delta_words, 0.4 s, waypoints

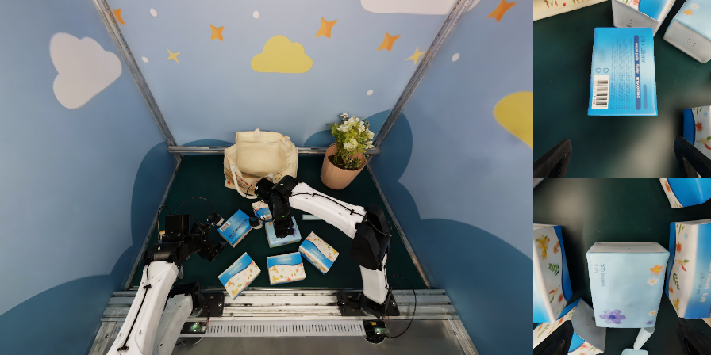R 61 673 307, 2 100 0, -22 1 98, 94. L -188 686 258, 41 77 48, 77 -1 -64, 94. Camera 798, 1 77 63, 100 -1 0

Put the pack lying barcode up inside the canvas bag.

R right 2 down 27 away 8 tipaway 1 cw 1 tipleft 1 L right 12 down 6 away 24 tipaway 2
